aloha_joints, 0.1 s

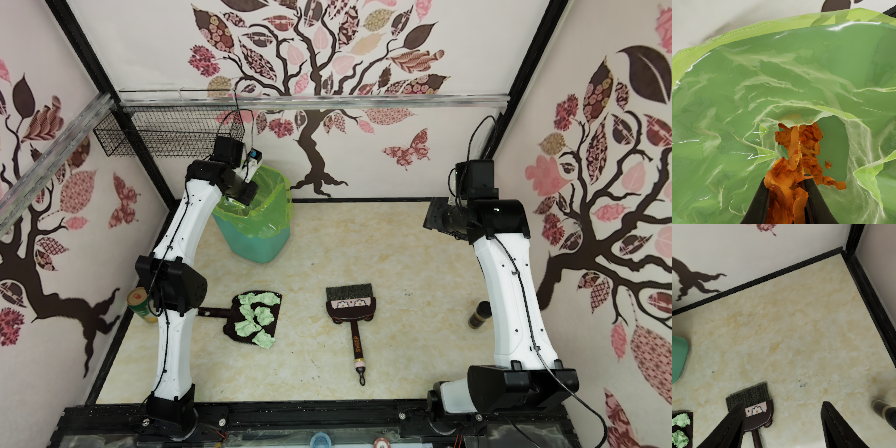R joints 0 82 102 -69 0 19, 349 -306 348, 65 0 -76, -25 -95 -21, 56. L joints -12 132 145 -67 -5 19, 555 203 248, 60 -2 -80, -40 -87 -28, 22. Camera -127 -53 901, 65 -1 -76, -2 -100 0
[-0.202, 2.297, 2.535, -1.162, -0.085, 0.330, 0.24, -0.003, 1.431, 1.773, -1.210, 0.002, 0.328, 0.60]

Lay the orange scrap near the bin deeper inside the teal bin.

[-0.209, 2.455, 2.644, -1.259, -0.202, 0.280, 0.16, -0.003, 1.431, 1.773, -1.210, 0.002, 0.328, 0.60]
